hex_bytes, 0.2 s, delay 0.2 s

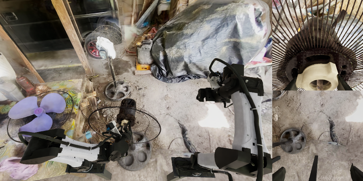R 369 513 389, 1 89 46, 100 2 -5, 92. L -82 678 319, 19 15 97, 81 -59 -6, 54. Camera 812, -2 75 66, 100 2 0

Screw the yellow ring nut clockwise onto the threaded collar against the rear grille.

80080080080080080000080880380182280B989DB4
